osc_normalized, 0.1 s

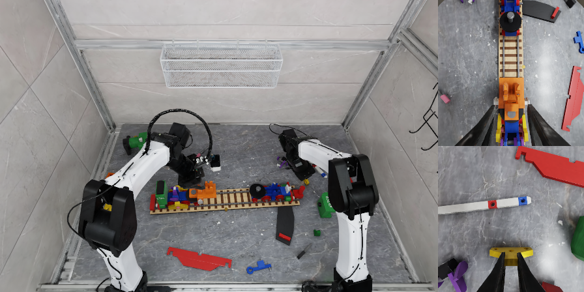R 441 -293 42, 18 -47 -86, -93 -38 1, 18. L 334 118 153, 3 -50 -86, -100 -6 0, 46. Camera -120 65 888, 64 -1 -77, 0 -100 1

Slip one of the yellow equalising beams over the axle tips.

[-0.017, 0.015, 0.073, -0.003, 0.007, 0.029, 0.92, 0.000, 0.000, 0.000, 0.000, 0.000, 0.000, 0.02]
